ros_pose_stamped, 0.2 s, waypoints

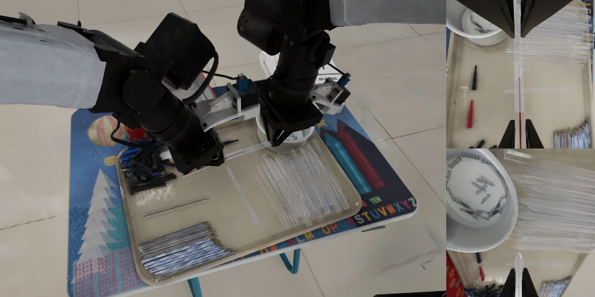R 279 -79 86, -4 7 -100, -94 -34 1, 9. L 241 24 88, 16 -49 -86, -94 -33 2, 13. Camera -73 44 497, 63 -6 -78, -6 -100 3
right_pose: {position: {x: 0.2789, y: -0.0790, z: 0.0862}, orientation: {x: -0.817, y: 0.575, z: 0.036, w: 0.019}}
right_gripper: {position: 0.0091}
left_pose: {position: {x: 0.2408, y: 0.0243, z: 0.0885}, orientation: {x: 0.788, y: -0.554, z: 0.214, w: 0.162}}
left_gripper: {position: 0.0132}

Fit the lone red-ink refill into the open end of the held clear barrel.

right_pose: {position: {x: 0.2788, y: -0.0791, z: 0.0862}, orientation: {x: -0.817, y: 0.575, z: 0.037, w: 0.020}}
right_gripper: {position: 0.0062}
left_pose: {position: {x: 0.2407, y: 0.0267, z: 0.0885}, orientation: {x: 0.791, y: -0.550, z: 0.216, w: 0.160}}
left_gripper: {position: 0.0142}
